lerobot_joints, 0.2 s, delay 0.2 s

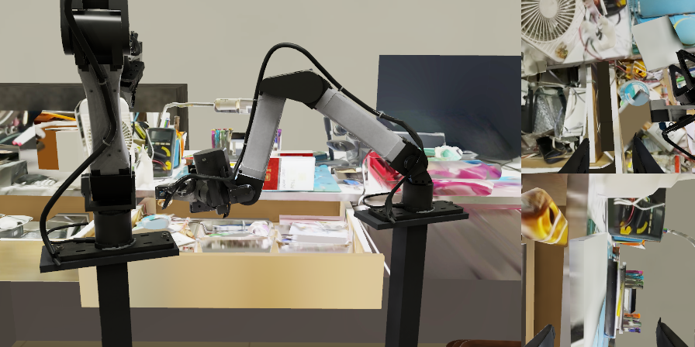R joints 65 145 70 62 62 -78, 349 88 27, 99 5 -11, 11 0 99, 68. L joints -7 68 70 -59 8 21, 294 254 244, 53 -19 -82, -47 -88 -10, 29. Camera -878 355 354, 92 -33 -23, -34 -94 0
{"right_j1.pos": 65.2, "right_j2.pos": 145.2, "right_j3.pos": 69.7, "right_j4.pos": 62.5, "right_j5.pos": 61.9, "right_j6.pos": -78.5, "right_grip.pos": 75, "left_j1.pos": -7.0, "left_j2.pos": 68.2, "left_j3.pos": 70.2, "left_j4.pos": -58.6, "left_j5.pos": 7.6, "left_j6.pos": 21.2, "left_grip.pos": 32}

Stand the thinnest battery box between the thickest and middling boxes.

{"right_j1.pos": 62.9, "right_j2.pos": 146.2, "right_j3.pos": 70.8, "right_j4.pos": 62.9, "right_j5.pos": 58.4, "right_j6.pos": -80.7, "right_grip.pos": 75, "left_j1.pos": -7.0, "left_j2.pos": 68.2, "left_j3.pos": 70.2, "left_j4.pos": -58.6, "left_j5.pos": 7.6, "left_j6.pos": 21.2, "left_grip.pos": 31}
